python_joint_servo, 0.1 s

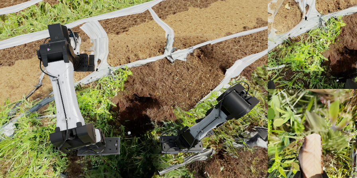R joints -59 110 23 -3 2 17, 91 -368 247, -3 -1 -100, -97 -25 3, 27. L joints 13 77 99 -84 7 11, 276 252 674, 49 -1 -87, -1 -100 1, 95. Camera -162 44 1237, 49 -2 -87, -3 -100 1
right.servo_j([-1.021, 1.914, 0.398, -0.056, 0.032, 0.291])
right.gripper.move(0.027)
left.servo_j([0.226, 1.336, 1.719, -1.459, 0.126, 0.194])
left.gripper.move(0.095)

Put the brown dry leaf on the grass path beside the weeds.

right.servo_j([-1.066, 2.110, 0.410, 0.166, 0.015, 0.223])
right.gripper.move(0.000)
